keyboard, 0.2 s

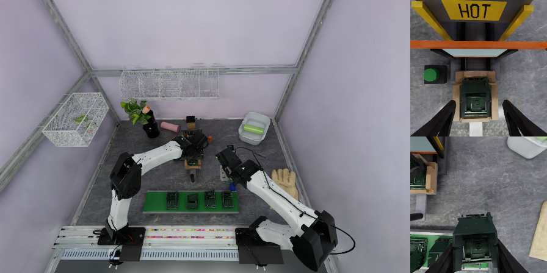R 100 713 371, -2 86 51, 100 -1 5, 46. L -81 785 514, 1 88 48, 100 -3 3, 72. Camera 884, -1 77 63, 100 2 0

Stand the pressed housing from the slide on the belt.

R> x45 L> a1 r1 w1
